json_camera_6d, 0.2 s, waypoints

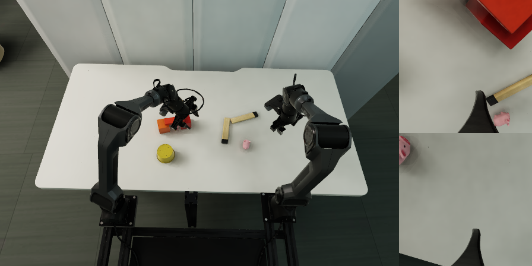R 356 -24 1012, 20 50 84, 82 -55 14, 60. L -34 -53 1062, 42 43 80, 54 -82 16, 59. Camera 1021, 2 -47 -88
{"right": {"position": [0.356, -0.024, 1.012], "rotation": [-0.530, -0.667, 0.524, 0.825, -0.549, 0.136], "gripper": 0.060}, "left": {"position": [-0.034, -0.053, 1.062], "rotation": [-0.725, -0.368, 0.582, 0.544, -0.825, 0.157], "gripper": 0.059}}

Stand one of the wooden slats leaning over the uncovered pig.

{"right": {"position": [0.356, -0.024, 1.012], "rotation": [-0.530, -0.666, 0.525, 0.825, -0.549, 0.136], "gripper": 0.059}, "left": {"position": [-0.005, -0.045, 1.059], "rotation": [-0.632, -0.542, 0.554, 0.696, -0.711, 0.098], "gripper": 0.059}}
